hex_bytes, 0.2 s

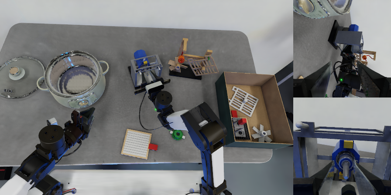R 41 741 474, -37 -2 93, 93 0 37, 29. L -160 668 242, 45 37 81, 17 -93 32, 42. Camera 852, 5 90 43, 100 -6 0

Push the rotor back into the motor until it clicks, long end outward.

8017FF7FE7F57F97FDA798008008008008008007F4
